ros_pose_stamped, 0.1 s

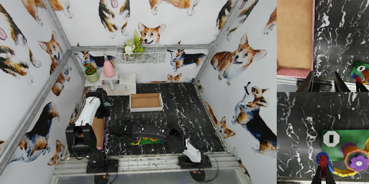R 150 134 71, 18 2 -98, 3 -100 -1, 7. L 281 302 153, 0 0 -100, 17 -99 0, 33. Camera -121 78 895, 65 -3 -76, -4 -100 0
right_pose: {position: {x: 0.1503, y: 0.1340, z: 0.0709}, orientation: {x: -0.996, y: -0.014, z: -0.092, w: 0.008}}
right_gripper: {position: 0.0072}
left_pose: {position: {x: 0.2813, y: 0.3021, z: 0.1533}, orientation: {x: 0.996, y: 0.085, z: 0.001, w: 0.002}}
left_gripper: {position: 0.0333}

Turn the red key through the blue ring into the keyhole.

right_pose: {position: {x: 0.1566, y: 0.1246, z: 0.0768}, orientation: {x: -0.995, y: -0.009, z: -0.101, w: 0.001}}
right_gripper: {position: 0.0000}
left_pose: {position: {x: 0.2812, y: 0.3021, z: 0.1533}, orientation: {x: 0.996, y: 0.085, z: 0.001, w: 0.002}}
left_gripper: {position: 0.0335}
